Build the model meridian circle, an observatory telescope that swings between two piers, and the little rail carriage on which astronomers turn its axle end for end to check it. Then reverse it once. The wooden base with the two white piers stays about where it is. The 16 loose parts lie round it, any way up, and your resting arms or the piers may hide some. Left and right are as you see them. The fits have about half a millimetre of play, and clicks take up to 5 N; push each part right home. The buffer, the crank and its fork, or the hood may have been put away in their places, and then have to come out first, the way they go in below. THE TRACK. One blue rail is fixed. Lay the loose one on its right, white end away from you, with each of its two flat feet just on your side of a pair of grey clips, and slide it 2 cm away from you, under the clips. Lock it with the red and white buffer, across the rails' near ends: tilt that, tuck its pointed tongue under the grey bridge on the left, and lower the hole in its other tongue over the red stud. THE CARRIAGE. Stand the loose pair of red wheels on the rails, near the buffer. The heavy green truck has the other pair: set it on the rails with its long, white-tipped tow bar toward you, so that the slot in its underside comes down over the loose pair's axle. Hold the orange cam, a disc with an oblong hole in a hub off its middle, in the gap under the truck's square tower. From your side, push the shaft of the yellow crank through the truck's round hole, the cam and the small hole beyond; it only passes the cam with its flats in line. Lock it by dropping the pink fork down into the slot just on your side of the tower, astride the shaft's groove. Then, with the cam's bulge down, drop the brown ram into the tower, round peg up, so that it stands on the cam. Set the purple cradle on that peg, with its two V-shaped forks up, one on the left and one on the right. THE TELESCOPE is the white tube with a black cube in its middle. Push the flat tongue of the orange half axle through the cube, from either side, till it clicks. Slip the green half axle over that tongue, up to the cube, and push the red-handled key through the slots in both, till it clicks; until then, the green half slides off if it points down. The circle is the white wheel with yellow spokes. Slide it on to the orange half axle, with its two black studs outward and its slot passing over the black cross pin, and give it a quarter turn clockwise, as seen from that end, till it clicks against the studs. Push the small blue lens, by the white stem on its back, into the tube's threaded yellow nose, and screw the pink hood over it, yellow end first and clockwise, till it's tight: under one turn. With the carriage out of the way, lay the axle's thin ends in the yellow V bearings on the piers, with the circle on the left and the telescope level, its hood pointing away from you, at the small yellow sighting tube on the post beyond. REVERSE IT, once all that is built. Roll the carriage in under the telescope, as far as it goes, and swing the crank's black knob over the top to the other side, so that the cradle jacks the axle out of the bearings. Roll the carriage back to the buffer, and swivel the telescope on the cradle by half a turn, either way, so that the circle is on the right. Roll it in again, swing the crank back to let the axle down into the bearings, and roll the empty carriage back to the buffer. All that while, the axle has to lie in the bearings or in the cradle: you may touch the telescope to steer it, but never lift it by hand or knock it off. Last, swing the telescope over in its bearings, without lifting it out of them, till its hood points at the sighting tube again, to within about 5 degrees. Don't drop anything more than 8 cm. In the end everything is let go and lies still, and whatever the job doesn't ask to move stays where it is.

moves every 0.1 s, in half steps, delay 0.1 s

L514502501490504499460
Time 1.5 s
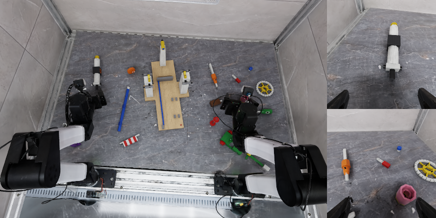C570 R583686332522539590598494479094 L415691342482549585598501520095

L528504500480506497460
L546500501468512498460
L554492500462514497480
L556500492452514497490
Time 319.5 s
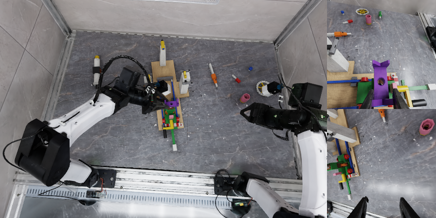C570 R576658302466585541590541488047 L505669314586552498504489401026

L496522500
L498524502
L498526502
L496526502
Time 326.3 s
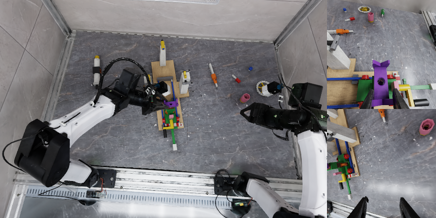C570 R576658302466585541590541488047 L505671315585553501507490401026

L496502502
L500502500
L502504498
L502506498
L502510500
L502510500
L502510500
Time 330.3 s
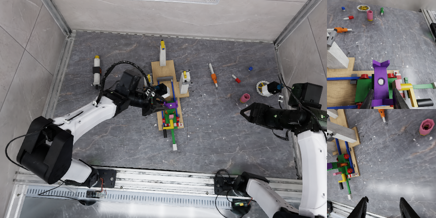C570 R576658302466585541590541488047 L505674315585552500506490401026

L500498502500500500523
L500498502500500500517
L500494502
L502492502
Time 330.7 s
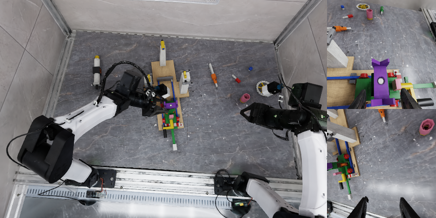C570 R576658302466585541590541488047 L505675315585553500506490401047

L502492502
L502492502
L502492502
L502492502
L502492502
L502492502
L500492502
L500492502
L500492502
L502492502
L500492502
L502492502
L500492502
L502492502
L500494502
L500496500
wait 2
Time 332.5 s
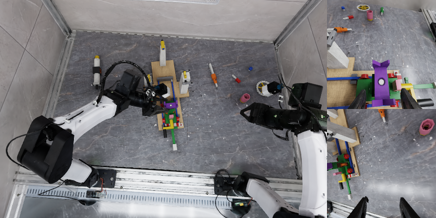C570 R576658302466585541590541488047 L505674315585552500506490401048

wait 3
L492496501
L484490501
L474484500
L468478500
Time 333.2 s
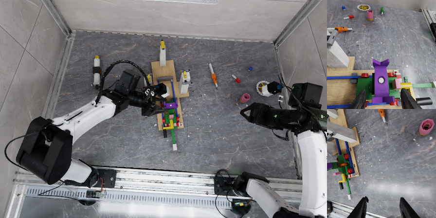C570 R576658302466585541590541488047 L504673315585553501507490401048

L464476505500498502500
L461474509498494504500
L459474515494488506500
L457476519493482509500
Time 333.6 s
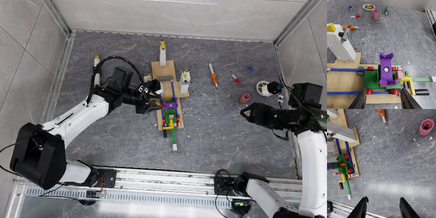C570 R576658302466585541590541488047 L498669317584554505512490401048

L456480523493478511500
L454484525491474513500
L450486526489470515500
L450484526487468515500
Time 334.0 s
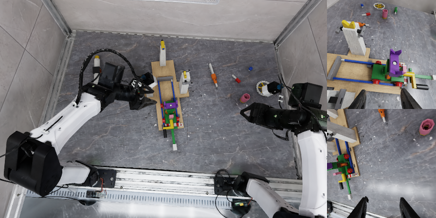C570 R576658302466585541590541488047 L491665321581557513523489403048

L448484524487468515500
L446484524489468515500
L443488522489468513500
L443492522489466513500
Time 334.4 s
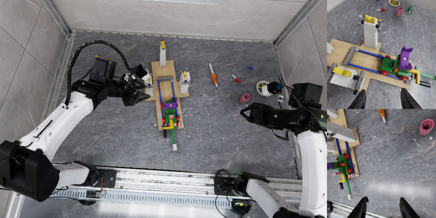C570 R576658302466585541590541488047 L484661326574563523538488408048

L443494522489466513500
L445494522489466513500
L444496524489466513500
L444498524491466511500
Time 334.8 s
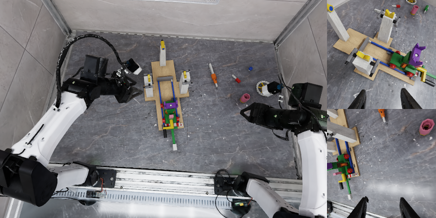C570 R576658302466585541590541488047 L476659329567568531553487416048

L442502526491466511500
L442506528491466511500
L442508532493466511500
L442512534493466511500
